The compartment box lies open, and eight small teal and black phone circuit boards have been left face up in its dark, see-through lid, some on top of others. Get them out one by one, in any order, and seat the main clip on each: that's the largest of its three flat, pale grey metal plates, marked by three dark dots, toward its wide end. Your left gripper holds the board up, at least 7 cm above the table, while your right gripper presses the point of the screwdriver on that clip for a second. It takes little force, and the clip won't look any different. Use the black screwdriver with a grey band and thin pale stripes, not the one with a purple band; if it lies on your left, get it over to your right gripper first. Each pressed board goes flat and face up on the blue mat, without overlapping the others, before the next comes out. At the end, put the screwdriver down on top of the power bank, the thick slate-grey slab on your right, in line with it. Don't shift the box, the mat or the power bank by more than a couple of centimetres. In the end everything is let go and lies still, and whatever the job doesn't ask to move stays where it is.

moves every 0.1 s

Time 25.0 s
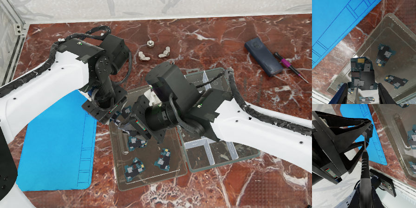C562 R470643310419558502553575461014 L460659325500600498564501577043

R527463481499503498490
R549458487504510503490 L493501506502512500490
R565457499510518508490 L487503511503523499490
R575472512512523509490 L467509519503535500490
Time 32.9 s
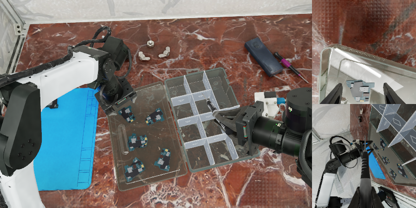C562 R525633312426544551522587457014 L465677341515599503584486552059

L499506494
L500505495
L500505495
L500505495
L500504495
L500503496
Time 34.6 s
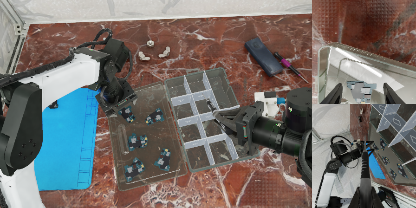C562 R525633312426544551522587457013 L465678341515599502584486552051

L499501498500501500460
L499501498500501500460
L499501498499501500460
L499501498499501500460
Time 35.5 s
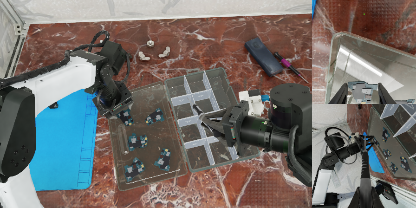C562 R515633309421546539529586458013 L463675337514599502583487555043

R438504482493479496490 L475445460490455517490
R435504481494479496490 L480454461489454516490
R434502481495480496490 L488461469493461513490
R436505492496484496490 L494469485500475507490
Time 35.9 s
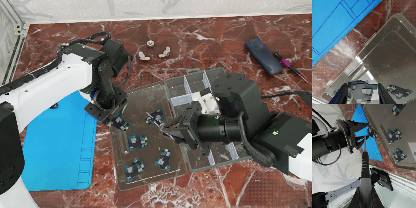C562 R492633304416552516543581461013 L460665326502600494560504580043

R438508502496488496490 L499472496504487503490
R451514513496494496490 L500476503506493501490
R461517517496497496490 L499479505505496500490
R478518513497499496490 L499480505505497500490
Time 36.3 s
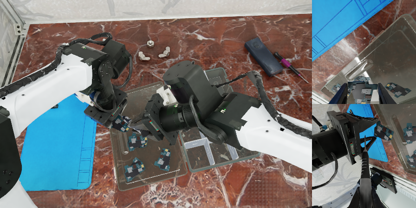C562 R477636308417555507549579462013 L460664324500600494554505584043

R487517508497500497490 L499480506505497500490
R495513501498500498490 L499481506505497500490
R497509499 L499481505505498500490
R497505499 L499483505505498500490
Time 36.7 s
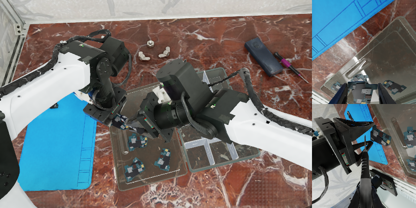C562 R475639311418557506550577460013 L460662325501600496553503585043

R497505499 L498489503503499501490
R498505499 L498497501
R498505499
R498504499 L500502499
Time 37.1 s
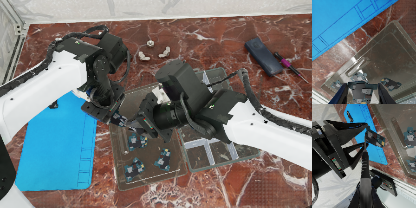C562 R474640311418557506550577460013 L459658326500600499552501585043

R499502499 L501502500
L501502500
L501502500
L500502500
L500502500
L500502500
L500502500
L500502500
R501502499499500499490 L500502500
R501504499 L501502500
R502505499 L500502500
R501507499498500498490 L500502500
R502509498 L500502500
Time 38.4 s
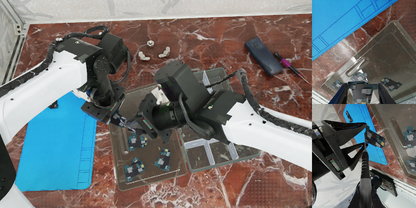C562 R474640310418557506551576460013 L459658326500600499552501585043

R503510498498500498490
R503509497
R504510497498500498490
R504510496498500498490
R504510496498500498490
R504510496498500498490
R504509497498500498490
R504509497498500498490
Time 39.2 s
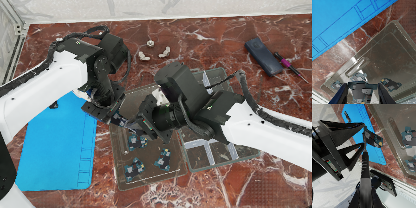C562 R474642310419558505551576459013 L460659326500600499552501585043

R503507497
R502505498
R502504499
R502503499
R502503499
R501503499
R501503499
R501503499
R501503499
R501503499
R501503499
R501502499
R501502499
R501502499
R501494499
R501485499
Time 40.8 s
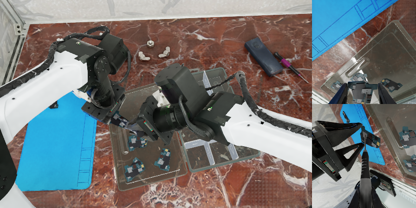C562 R474642310419558505552575459013 L459659326500600499552501585043

R519471489500502499490
R537458480501505500490
R560455490508513505490 L494501508501516499490
R574458507515520511490 L488503515501533499490
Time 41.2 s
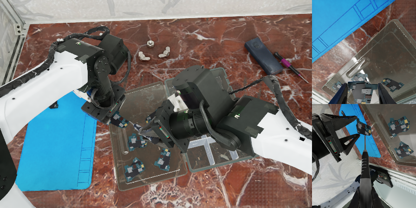C562 R487635303420559509550574455013 L459659326500600499558501582043

R582476520517524512490 L469509530501551499490
R581487525517525512490 L453514544501562499490
R568488523516522511490 L442518555501566499490
R558485521516518510490 L439519559502567498490
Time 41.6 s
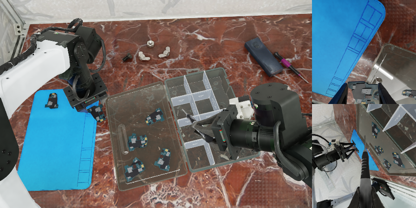C562 R516638308424554538531580449013 L443664338499600496590502544043

R538481517514512508490 L441521562503561498490
R525482514513508506490 L442522563505554499490
R510481510512503504490 L456526552506536499490
R502481507511500504490 L469529541506521499490
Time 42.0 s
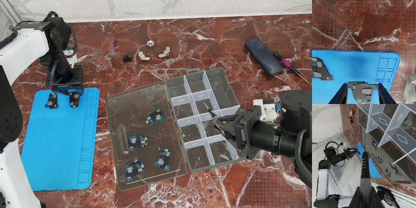C562 R526639310428551548523582448013 L424673354500600497600500505043

R498479506511498504490 L486525523504509499490
R497478505511498503490 L496520515504502499490
R497479506511498503490 L500511510503500499490
R497479506511498503490 L500507505
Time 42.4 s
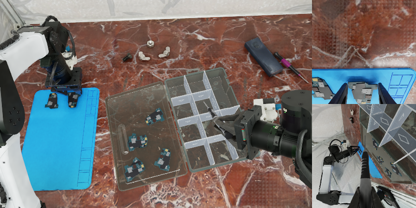C562 R526638311428549549523584450013 L422679357500600498600500501043

R498481506509498503490 L501506503501500500517
R498485504507499502490 L501506502500500500517
R499490503504500501490 L500504504501500499516
R499493502 L500504504
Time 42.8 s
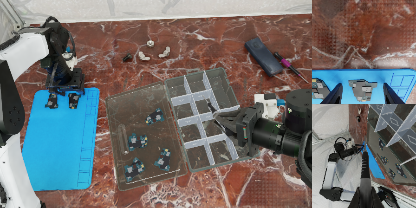C562 R525634312426545551522587456013 L422679357500600497600500501059

R500495502 L500504504
R500496502 L501504504
R500497502 L501496504503500500500
R500498501 L500487503504500500500
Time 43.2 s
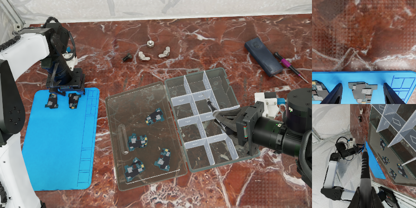C562 R525633312426544551522587457013 L422680357500600498600500501059

L500481502505499500500
L500476502506500500500
L500476502506500500500
L500477503506500500500
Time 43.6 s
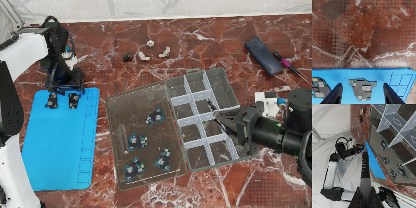C562 R525633312426544551522588457013 L422678357500600499600500501059

L500481503505500500500
L500485502504500500500
L500485502504500499500
L500485502504500500500
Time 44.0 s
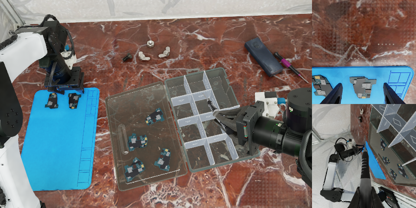C562 R525633312426544552522588457013 L422677357500600500600500501059

L500486503504500500500
L500490502
L500497501
hold
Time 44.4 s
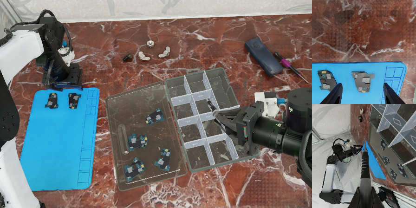C562 R525633312426544551522587457013 L422674358500600504600500501059

L500502500
hold
L500502500
hold
hold
hold
L500502499
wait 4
L505497494500505499500
L511494489500511499500
L525482472501521499500
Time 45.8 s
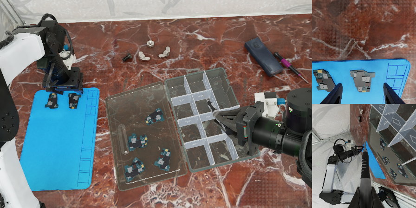C562 R525633312426544551522587456013 L422675354500600501600500496059

L538468461504529498500
L550460451506535497493
L554461448507537496493
L555472445506537497500
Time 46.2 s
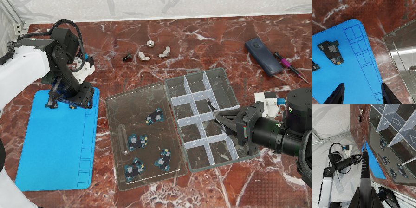C562 R525633312426544551522587456013 L437664337503600504593498463053

L556482443505537497500
L557492444505536496500
L558497445505535495500
L558505447506534495500
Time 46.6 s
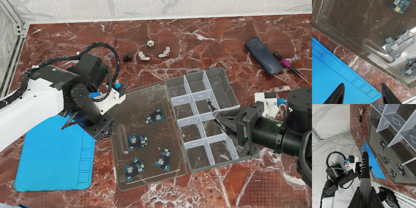C562 R525633312426544551522587456013 L452662318507600504575498434053

L558511447506533494500
L550515453504529495500
L542516459503525496500
L528511473502517497500
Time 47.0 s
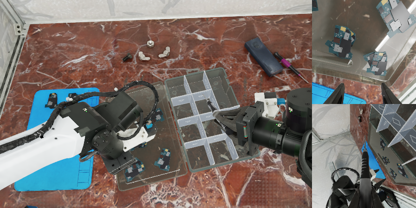C562 R525633312426544551522587456013 L468668297510599502546497411053

L518508480501512498500
L510502491501506498500
L507499497501503498500
L505498500
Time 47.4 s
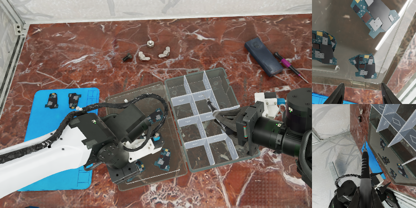C562 R525633312426544551522587456013 L470670293511599501540497408053

L504498501
L504497501
L504498500
L504498500
L503498500
L502499500
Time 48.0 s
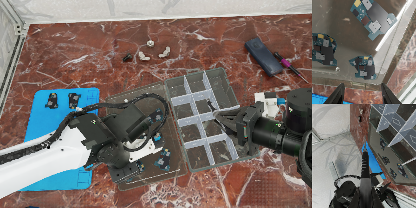C562 R525633312426544551522587456013 L471669293512599502539497408053

hold
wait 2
L508504502502501498491
L515509504504502496491
L513517502503502497500
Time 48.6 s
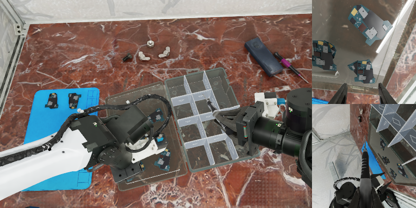C562 R525633312426544551522587456013 L474670294515599504537498407044

L508524500
L501523499499499502500
L498519498498499503500
L497513499498499503500
